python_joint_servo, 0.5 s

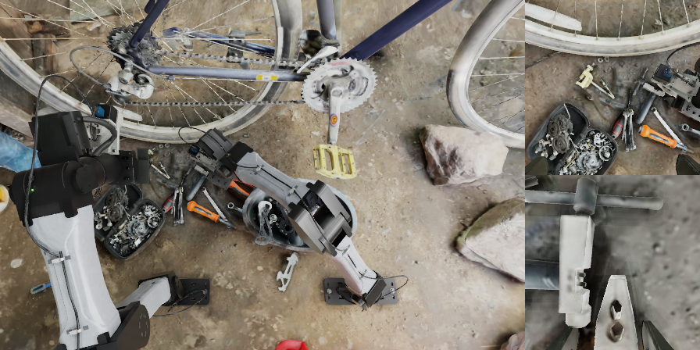R joints 48 135 108 -45 -5 -14, 342 142 22, 15 30 -94, 89 -46 0, 48. L joints 12 77 98 -83 7 12, 279 303 306, 49 -1 -87, -2 -100 0, 92. Camera 50 19 910, 31 -1 -95, -1 -100 1
right.servo_j([0.839, 2.349, 1.888, -0.786, -0.087, -0.241])
right.gripper.move(0.048)
left.servo_j([0.213, 1.345, 1.718, -1.444, 0.114, 0.212])
left.gripper.move(0.092)

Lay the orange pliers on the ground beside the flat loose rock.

right.servo_j([0.837, 2.361, 1.873, -0.764, -0.082, -0.237])
right.gripper.move(0.006)
